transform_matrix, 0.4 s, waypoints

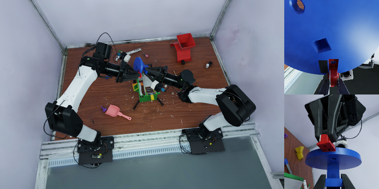R 271 -9 274, 37 91 19, 33 -32 89, 19. L 237 46 295, -14 -92 -37, -1 -37 93, 9. Camera -199 45 936, 46 -2 -89, -9 -100 -2
right matrix: -0.870 0.326 0.369 0.271 0.267 -0.317 0.910 -0.009 0.414 0.891 0.188 0.274; gripper: 0.019
left matrix: 0.990 -0.014 -0.140 0.237 -0.135 -0.369 -0.919 0.046 -0.038 0.929 -0.368 0.295; gripper: 0.009

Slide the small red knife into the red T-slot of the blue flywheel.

right matrix: -0.867 0.324 0.378 0.272 0.275 -0.322 0.906 -0.010 0.416 0.890 0.190 0.274; gripper: 0.000
left matrix: 0.991 -0.014 -0.135 0.252 -0.130 -0.373 -0.919 0.048 -0.038 0.928 -0.371 0.295; gripper: 0.007
